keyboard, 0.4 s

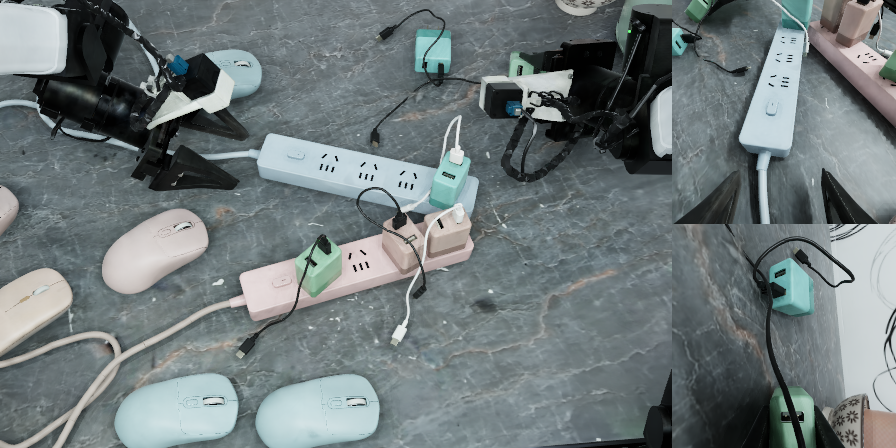R 214 692 596, -46 49 74, 5 -82 57, 26. L -113 697 485, 86 49 -12, -13 -2 -99, 63. Camera 724, 0 87 50, 100 0 0

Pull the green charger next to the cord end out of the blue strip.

R> a5 r22 s39 k2 j1 z14 L> d33 s5 j5
